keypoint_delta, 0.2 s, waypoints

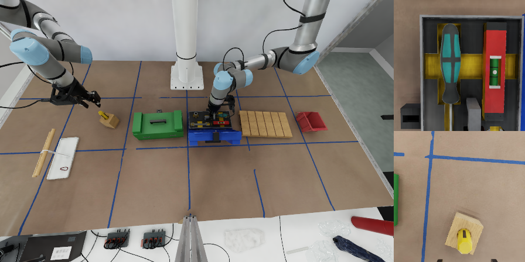R -524 605 415, 1 100 0, -99 1 -12, 59. L 124 712 428, -3 100 -4, 5 -4 -100, 13. Camera 807, 5 91 42, 100 -5 0

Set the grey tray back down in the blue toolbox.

R500500500496500499505500500 L500502500501501513502500487
